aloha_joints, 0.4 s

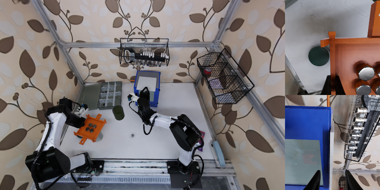R joints 44 103 61 42 52 -91, 437 -70 244, 99 -14 -2, 2 2 100, 41. L joints 17 71 64 -74 6 34, 221 353 152, 18 -6 -98, -30 -95 1, 7. Camera -127 -61 895, 63 2 -78, 1 -100 -2
[0.289, 1.247, 1.117, -1.296, 0.113, 0.596, 0.07, 0.761, 1.806, 1.056, 0.727, 0.908, -1.588, 0.43]

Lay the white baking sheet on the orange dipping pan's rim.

[0.285, 1.223, 1.021, -1.225, 0.106, 0.598, 0.00, 0.765, 1.824, 1.064, 0.741, 0.918, -1.588, 0.42]
